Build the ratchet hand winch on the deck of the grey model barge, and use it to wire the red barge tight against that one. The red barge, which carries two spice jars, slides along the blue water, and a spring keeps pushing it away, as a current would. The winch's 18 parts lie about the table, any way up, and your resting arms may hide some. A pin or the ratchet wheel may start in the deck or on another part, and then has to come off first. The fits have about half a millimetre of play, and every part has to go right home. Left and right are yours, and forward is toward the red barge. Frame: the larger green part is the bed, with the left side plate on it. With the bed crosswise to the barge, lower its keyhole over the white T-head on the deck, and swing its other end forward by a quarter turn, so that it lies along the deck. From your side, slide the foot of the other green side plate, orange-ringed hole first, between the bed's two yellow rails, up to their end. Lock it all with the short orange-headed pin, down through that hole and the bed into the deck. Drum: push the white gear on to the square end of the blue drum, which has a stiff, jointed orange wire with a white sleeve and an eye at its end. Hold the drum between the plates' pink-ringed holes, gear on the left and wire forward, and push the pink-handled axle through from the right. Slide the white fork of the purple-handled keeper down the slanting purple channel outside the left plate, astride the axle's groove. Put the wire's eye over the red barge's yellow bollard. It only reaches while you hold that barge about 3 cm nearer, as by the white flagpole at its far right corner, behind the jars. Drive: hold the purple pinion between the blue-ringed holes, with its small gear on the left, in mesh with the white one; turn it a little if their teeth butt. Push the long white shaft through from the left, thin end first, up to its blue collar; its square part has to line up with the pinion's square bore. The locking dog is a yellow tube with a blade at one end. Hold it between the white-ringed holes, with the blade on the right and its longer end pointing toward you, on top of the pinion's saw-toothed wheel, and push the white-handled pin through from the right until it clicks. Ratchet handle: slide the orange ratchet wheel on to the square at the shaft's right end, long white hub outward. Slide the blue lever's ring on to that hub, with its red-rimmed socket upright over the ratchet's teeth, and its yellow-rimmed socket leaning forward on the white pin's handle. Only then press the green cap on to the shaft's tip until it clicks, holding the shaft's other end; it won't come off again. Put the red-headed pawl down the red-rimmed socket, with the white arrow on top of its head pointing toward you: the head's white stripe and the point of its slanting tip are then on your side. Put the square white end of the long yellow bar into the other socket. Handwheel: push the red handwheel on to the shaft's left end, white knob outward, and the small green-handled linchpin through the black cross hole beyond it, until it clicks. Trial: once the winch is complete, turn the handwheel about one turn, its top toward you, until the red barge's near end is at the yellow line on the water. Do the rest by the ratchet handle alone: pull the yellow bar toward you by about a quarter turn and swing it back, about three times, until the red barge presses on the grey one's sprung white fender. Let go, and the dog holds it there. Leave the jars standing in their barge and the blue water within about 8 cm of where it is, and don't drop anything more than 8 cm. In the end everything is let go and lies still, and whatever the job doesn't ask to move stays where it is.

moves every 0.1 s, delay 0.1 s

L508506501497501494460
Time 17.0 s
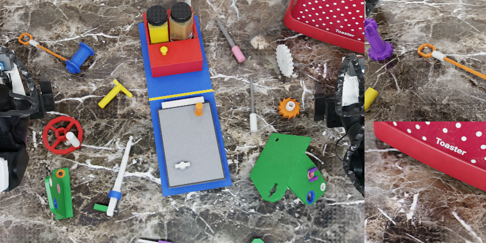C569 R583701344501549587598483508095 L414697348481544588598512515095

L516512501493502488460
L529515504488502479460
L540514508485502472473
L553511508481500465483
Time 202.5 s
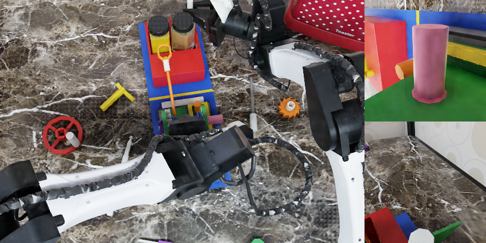C569 R503694387411516542542499591013 L501697323494568573513573433025

R502501494
R502501495
R501501497
R500501497
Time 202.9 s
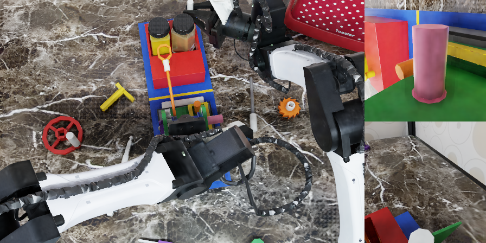C569 R503694386411516542543499590013 L501697323494568573513573433025

R500500498
hold
hold
R499501498
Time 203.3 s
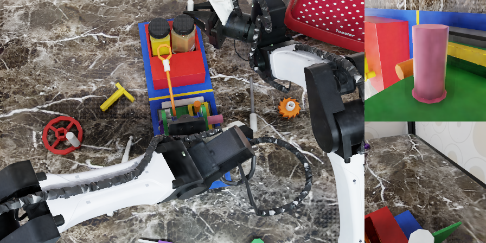C569 R503694386411517542543499590013 L501697323494568573513573433025

hold
hold
L499503497494501500500
L498505494488502500500
L499505494483502498500
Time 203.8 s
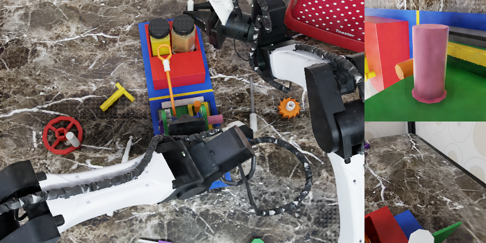C569 R503694386411517542543499590013 L501698323494569572512572432025

L499504494479502497500
L500504494478502497500
L500503494478501497500
L500504495481501498500
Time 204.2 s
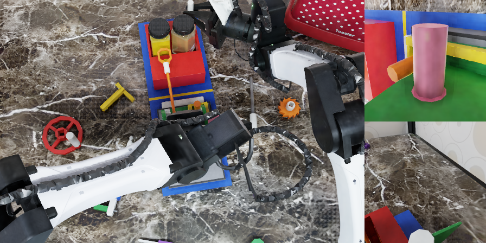C569 R503694386411517542543499590013 L501698323497580560515560421025

L501503496483501499500
L501503496485502499500
L501503496485502499500
L501503496486502499500
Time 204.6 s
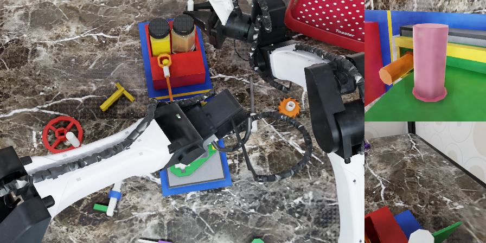C569 R503694386411517542543499590013 L501698323499588547517547413025

L501503495486502499500
L501503495486502499500
L501502496486502499500
L501501498488502499500
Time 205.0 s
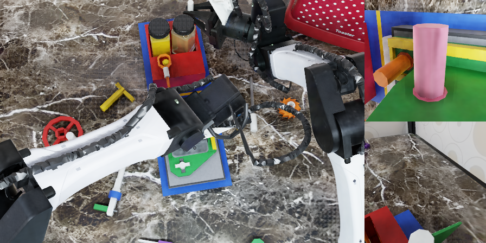C569 R503694386411517542543499590013 L501698323501593537518537409025

L502501501490502499500
L502501501493502499500
L502501501495502500500
L502501501497502500500
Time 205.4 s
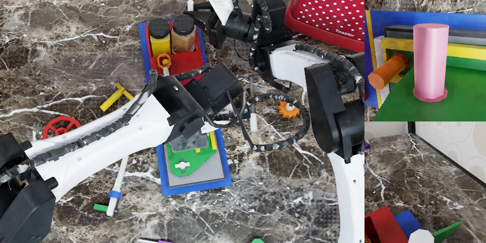C569 R503694386411517542543499590013 L501698322502595530518529406025

L502501501
hold
hold
hold
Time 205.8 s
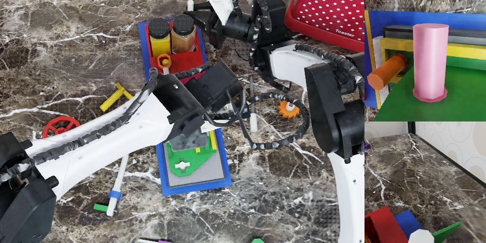C569 R503694386411517542543499590013 L501698322502596528518528406025

hold
hold
hold
hold
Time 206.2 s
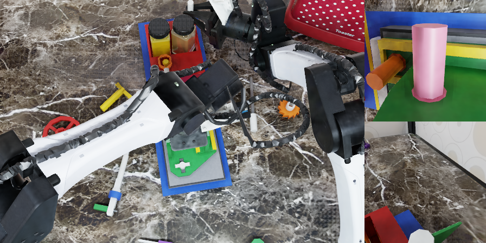C569 R503694386411517542543499590013 L501698322502596527517526405025

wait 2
R499500501
R499500503
R499500505
R499500506
R498499506
R498500506
R498500505
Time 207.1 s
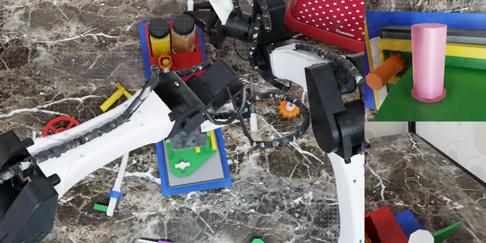C569 R503694386411518542542500591013 L501698322502596527517526405025

R498500505
R498499505
R498500505
R498499505
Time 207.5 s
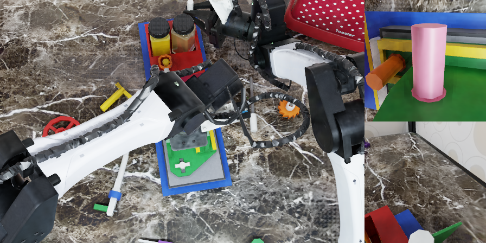C569 R503694386411518542542500591013 L501698322502596527517526405025

R499500503
hold
hold
hold
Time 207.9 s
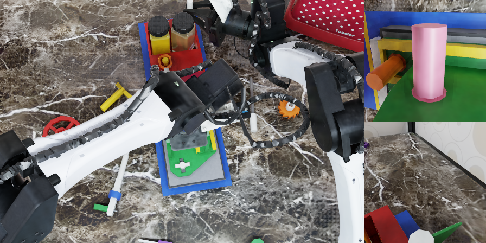C569 R503694387411518541542500591013 L501698322502596527517526405025

hold
hold
hold
hold
